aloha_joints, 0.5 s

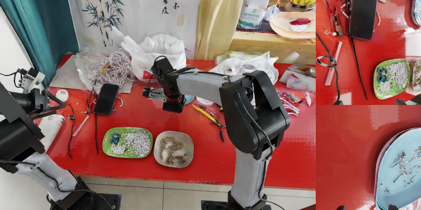R joints 34 109 75 -36 20 -49, 378 -36 56, 44 -9 -89, 88 -15 45, 42. L joints 49 95 76 -83 43 46, 250 348 160, 41 -56 -72, 0 -79 62, 53. Camera -120 3 699, 60 4 -80, 6 -100 0
[0.855, 1.656, 1.329, -1.445, 0.758, 0.803, 0.57, 0.599, 1.903, 1.316, -0.635, 0.345, -0.861, 0.45]

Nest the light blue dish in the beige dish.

[0.855, 1.656, 1.329, -1.445, 0.758, 0.803, 0.58, 0.573, 1.910, 1.286, -0.557, 0.343, -0.902, 0.45]
